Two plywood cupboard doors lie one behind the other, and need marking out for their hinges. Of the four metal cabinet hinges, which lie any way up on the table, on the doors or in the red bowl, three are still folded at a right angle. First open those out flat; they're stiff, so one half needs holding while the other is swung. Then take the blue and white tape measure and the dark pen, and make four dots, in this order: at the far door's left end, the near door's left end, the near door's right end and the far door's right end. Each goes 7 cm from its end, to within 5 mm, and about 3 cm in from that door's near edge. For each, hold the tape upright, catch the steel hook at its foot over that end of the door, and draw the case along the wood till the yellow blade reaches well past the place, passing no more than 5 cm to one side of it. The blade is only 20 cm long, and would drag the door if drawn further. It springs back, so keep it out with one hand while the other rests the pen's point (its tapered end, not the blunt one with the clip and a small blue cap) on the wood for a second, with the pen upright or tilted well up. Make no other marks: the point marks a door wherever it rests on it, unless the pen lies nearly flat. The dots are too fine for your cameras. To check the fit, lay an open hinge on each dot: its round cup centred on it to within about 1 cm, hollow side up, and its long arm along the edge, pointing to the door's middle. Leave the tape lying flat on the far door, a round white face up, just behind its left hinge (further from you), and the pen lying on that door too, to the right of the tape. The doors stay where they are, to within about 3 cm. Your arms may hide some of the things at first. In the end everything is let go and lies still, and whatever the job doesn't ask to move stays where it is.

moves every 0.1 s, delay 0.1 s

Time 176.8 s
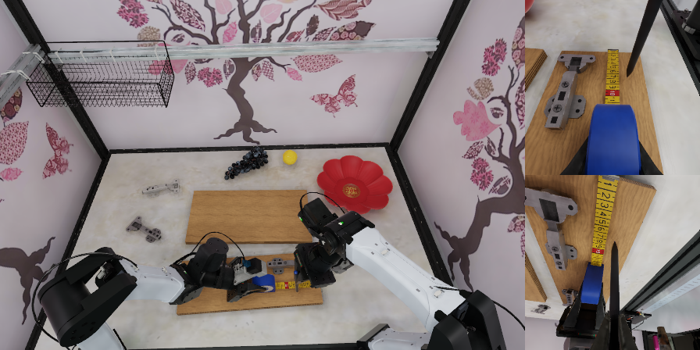C551 R519695323461592490529502404008 L498714327586550506506501400030

hold
hold
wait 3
R501502500
R501504500
R501503500
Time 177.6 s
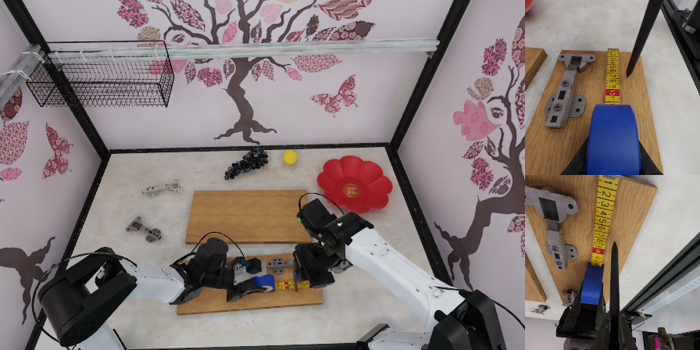C551 R519695322462592491529502404008 L498714327586550506506501400030

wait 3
R500500501
hold
R500501501
hold
R500502500
R500502500
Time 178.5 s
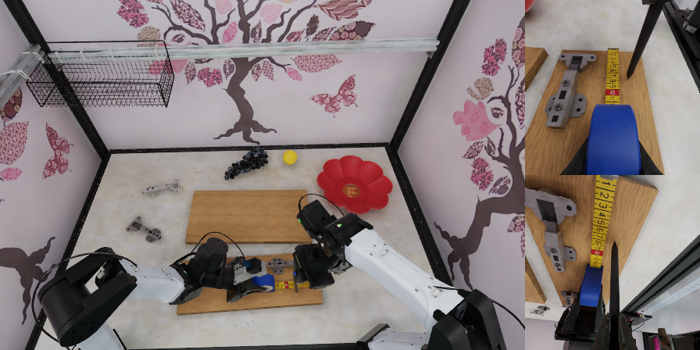C551 R519696322462592491529502404008 L498714327586550506506501400030

R500502500
R500502500
R500502500
R500502500
R500503500
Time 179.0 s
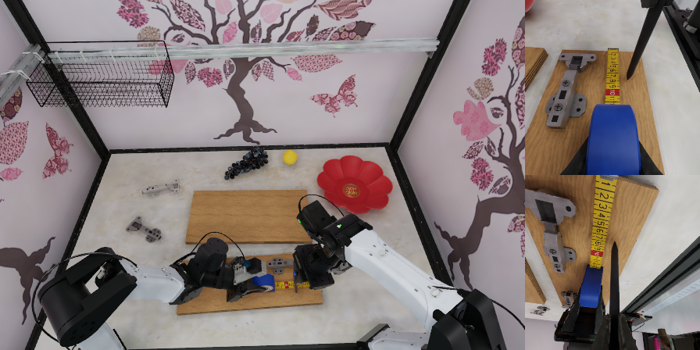C551 R519696322461592491529502404008 L498714327586550506506501400030

R500504500
R501503500
R501503500
R501504500
R500503500
R500503500
R501504500
R501503499
R501503499
R500503498
R501503499
R501503499
R501503499
R500503499
R500503499
R501503499
R501503499
R501503499
R500503498
R500503499
R501503499
R501497499
R501491499
R503481503
R505471508
R512468520
